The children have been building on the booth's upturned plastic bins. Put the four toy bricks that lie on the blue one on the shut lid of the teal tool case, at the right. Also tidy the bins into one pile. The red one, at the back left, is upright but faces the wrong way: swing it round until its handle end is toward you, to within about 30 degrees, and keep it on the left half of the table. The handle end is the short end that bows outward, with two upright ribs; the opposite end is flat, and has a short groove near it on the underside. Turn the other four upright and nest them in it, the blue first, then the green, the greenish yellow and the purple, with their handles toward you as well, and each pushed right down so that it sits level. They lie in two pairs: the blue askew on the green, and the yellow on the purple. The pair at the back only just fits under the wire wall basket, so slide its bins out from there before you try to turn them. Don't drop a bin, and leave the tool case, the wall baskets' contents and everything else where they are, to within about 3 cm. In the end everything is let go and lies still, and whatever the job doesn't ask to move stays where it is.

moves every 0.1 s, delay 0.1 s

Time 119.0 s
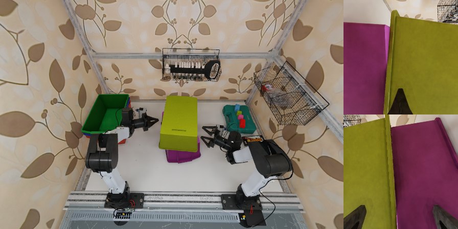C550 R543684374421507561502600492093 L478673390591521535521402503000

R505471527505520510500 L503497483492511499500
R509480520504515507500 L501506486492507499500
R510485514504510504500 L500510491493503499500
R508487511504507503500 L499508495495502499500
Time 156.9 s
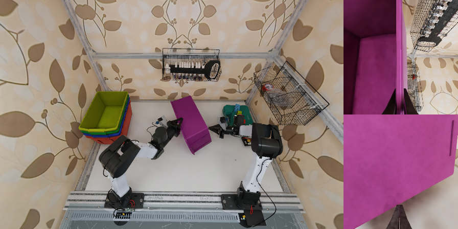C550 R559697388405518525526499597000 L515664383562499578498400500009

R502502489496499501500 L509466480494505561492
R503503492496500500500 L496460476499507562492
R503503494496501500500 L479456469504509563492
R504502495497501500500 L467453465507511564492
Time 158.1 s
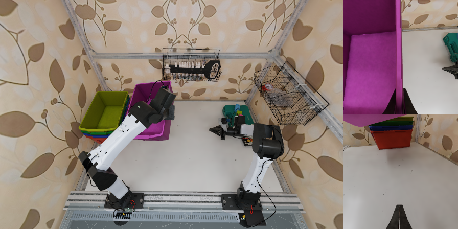C550 R560696385404517523524502597000 L490631374516566573599494484009

L410463524506498519492
L416477524502498514492
L423489527499499511492
L429493530497500508492
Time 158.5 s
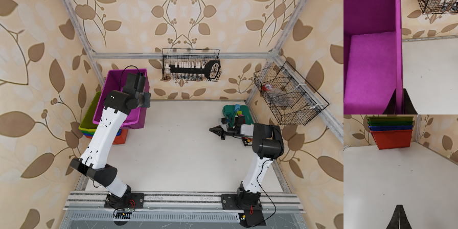C550 R560696384404517523524502597000 L459622384499565576600507495009

L433494533498501507492
L434493533499501506492
L440496528499503506492
L444497524499504506492
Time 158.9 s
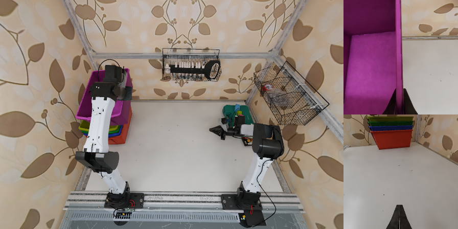C550 R560696384404517523524502597000 L435626396493571570600508502009

L459496516500505506492
L472494511501505506492
L487488504503506506492
L495483500505505505492
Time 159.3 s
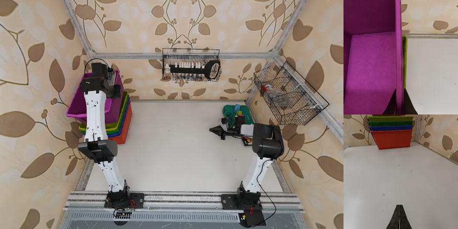C550 R560696384404517523524502597000 L420632403492575565600508503009

L499479499506505505492
L499478499507504506492
L498478499507503506492
L498479500507503506492
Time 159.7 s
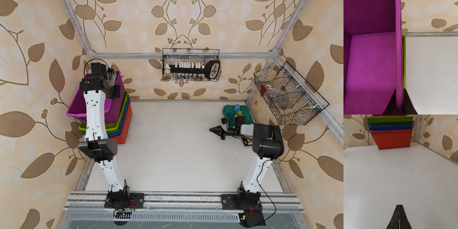C550 R560696384404517523524502597000 L421632402494576565600507500009

L497480500507502505492
L498481500507501505492
L498485500505500503492
L498487499504499502492
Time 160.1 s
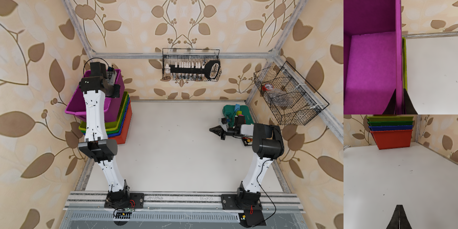C550 R560696384404517523524502597000 L420630403494574567599511498009

L497489497504499501492
L499495497
L500500498
L500503500
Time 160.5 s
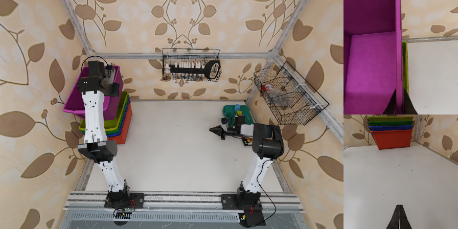C550 R560696385404517523524502597000 L420626402492571570599512498009

L499506502
L500506502
L500506502
L500504502
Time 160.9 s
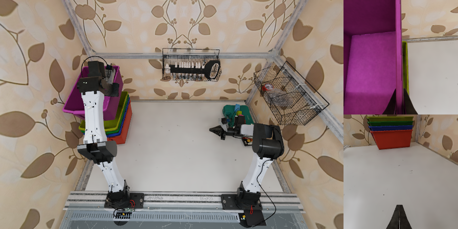C550 R560696385404517523524502597000 L420626402492571570599513498009

L500503502
L500502501
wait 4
L500506499496500501492
L501511497492500501492
L501516495489500502492
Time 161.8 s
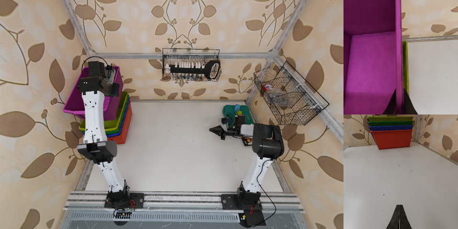C550 R560696385404517523524502597000 L420627402492571570599513498009

L500522493486500503492
L500532491487500502492
L501539492489500502492
L502544493492501501492
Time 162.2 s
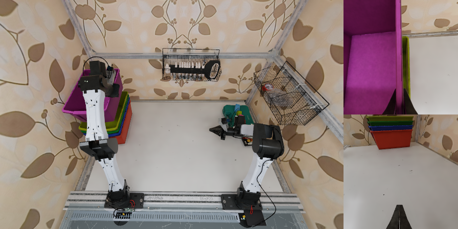C550 R560696385404518523524502597000 L419632402491577563599513499009

L503534495
L502526501505501503492
L501527503507500503492
L501528503506500502492
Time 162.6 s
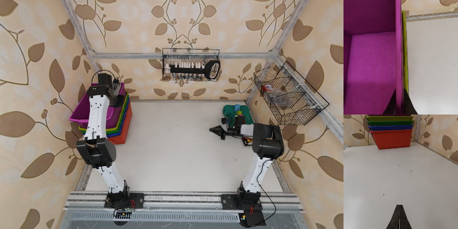C550 R560696385404518523524502597000 L420650400492582556599513496009

L500528504505499502492
L500523503504499502492
L500517501503499502492
L499506499
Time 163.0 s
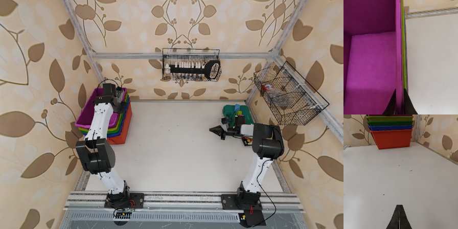C550 R560696385404518523524502597000 L420661401491580559599514496009

L499504498
L500504498
L500504498
L500504498
L500504498
L500504498
L500504498
L500504498
L499504498
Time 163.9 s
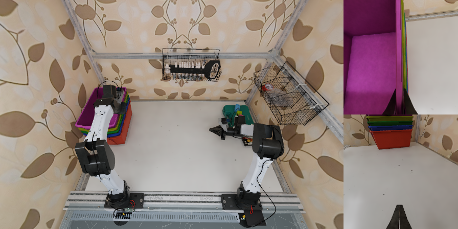C550 R560696385404518523524502597000 L420662401490578562599515497009

L499504498
L499504498
L499504498
R500500500500500500540 L499504498499499500535
R500500500500500500540 L499504498499499500535
R500500500500500500540 L501504497498500499524
R500500500500500500527 L506507494496502496500
